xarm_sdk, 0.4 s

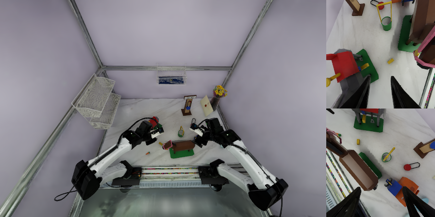R 197 -180 190, 38 41 -83, 83 -55 11, 85. L 216 111 156, 39 -46 -80, -91 -35 -25, 43. Camera -125 63 892, 63 -2 -77, -1 -100 1
right.set_servo_cartesian([197.4, -179.7, 190.5, 172.8, -33.3, 60.5])
right.set_gripper_position(759)
left.set_servo_cartesian([215.7, 111.1, 155.7, -163.0, -33.2, -78.6])
left.set_gripper_position(383)

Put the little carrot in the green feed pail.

right.set_servo_cartesian([197.4, -179.7, 190.4, 172.6, -33.3, 60.5])
right.set_gripper_position(766)
left.set_servo_cartesian([164.5, 157.6, 134.1, -169.2, -23.8, -71.9])
left.set_gripper_position(381)
